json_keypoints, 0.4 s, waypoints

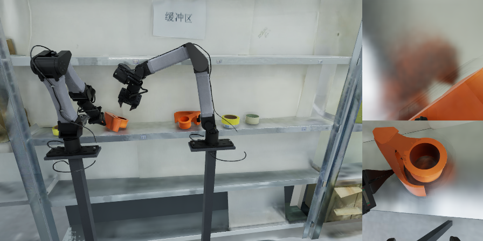R 180 96 159, 55 37 -75, 3 -91 -42, 46. L 278 243 35, 46 -33 -82, 88 7 47, 0. Camera -841 -55 435, 94 -12 -33, -13 -99 0
{"right": {"points": [114.0, 51.8, 248.5, 179.3, 125.6, 172.4, 181.6, 65.6, 144.8]}, "left": {"points": [222.8, 283.3, 133.1, 287.2, 244.1, 39.2, 269.5, 242.8, 29.9]}}

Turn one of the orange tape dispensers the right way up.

{"right": {"points": [114.1, 51.7, 248.5, 179.4, 125.5, 172.5, 181.7, 65.5, 144.9]}, "left": {"points": [238.5, 277.2, 141.4, 308.1, 238.9, 51.0, 291.0, 237.6, 40.6]}}
